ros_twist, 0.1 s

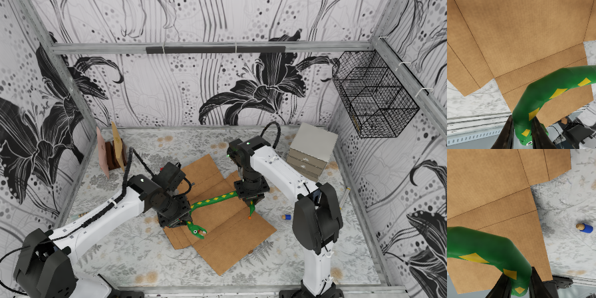R 278 -132 135, -17 -4 -98, 24 -97 0, 19. L 216 78 137, 1 -40 -92, 39 -84 37, 20. Camera -117 -38 910, 63 0 -78, -1 -100 0

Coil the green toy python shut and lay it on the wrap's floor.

right_twist: {linear: {x: -0.006, y: 0.048, z: 0.002}, angular: {x: 0.01, y: -0.01, z: -0.38}}
right_gripper: {position: 0.000}
left_twist: {linear: {x: 0.014, y: 0.017, z: 0.002}, angular: {x: 0.00, y: 0.00, z: 0.28}}
left_gripper: {position: 0.000}
